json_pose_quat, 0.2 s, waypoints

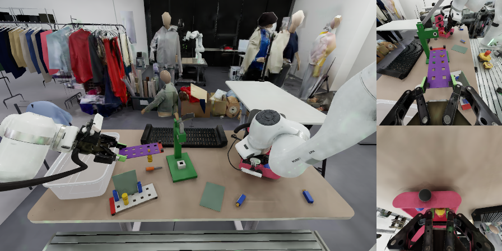R 478 -315 45, 38 -18 -91, 42 91 0, 30. L 408 240 157, 25 -83 -49, -96 -29 0, 71. Camera -118 11 589, 86 -3 -50, -2 -100 2
{"right": {"position": [0.478, -0.315, 0.045], "rotation": [0.210, 0.208, 0.954, -0.047], "gripper": 0.030}, "left": {"position": [0.408, 0.240, 0.157], "rotation": [0.301, 0.692, -0.517, 0.404], "gripper": 0.071}}

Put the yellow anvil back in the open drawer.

{"right": {"position": [0.478, -0.315, 0.037], "rotation": [0.211, 0.208, 0.954, -0.048], "gripper": 0.000}, "left": {"gripper": 0.031}}
